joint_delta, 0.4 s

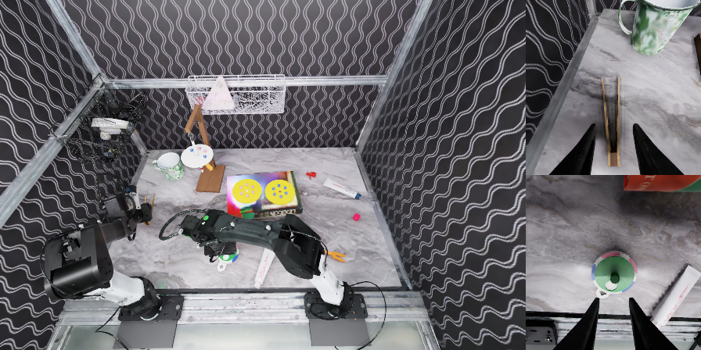R joints 69 121 99 -67 8 63, 170 71 78, 14 -2 -99, 9 -100 3, 40. L joints 24 86 33 10 10 8, 352 426 61, 72 13 -68, 18 -98 0, 45. Camera -126 -70 867, 63 0 -78, -1 -100 -1

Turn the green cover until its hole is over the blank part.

R462528518497438250501 L500500500500500500499
